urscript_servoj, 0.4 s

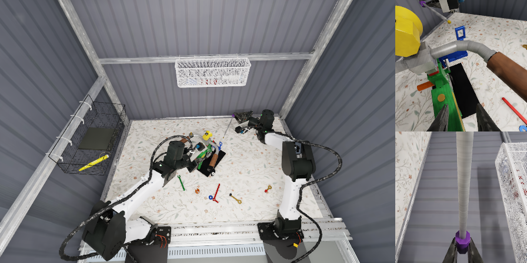R joints 2 122 82 36 -49 -92, 565 -160 213, 63 77 -5, 5 2 100, 13. L joints -31 73 48 -7 21 22, 300 53 198, 50 -71 -50, -85 -50 -14, 34. Camera -118 74 898, 64 -1 -77, -3 -100 -1
servoj([0.0345, 2.1346, 1.4248, 0.6202, -0.8525, -1.6093]) # right
rq_move(219) # right
servoj([-0.5425, 1.2809, 0.8400, -0.1220, 0.3632, 0.3758]) # left
rq_move(162) # left

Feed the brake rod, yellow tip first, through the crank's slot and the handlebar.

servoj([0.0435, 2.1360, 1.4159, 0.6990, -0.8609, -1.6172]) # right
rq_move(255) # right
rq_move(161) # left
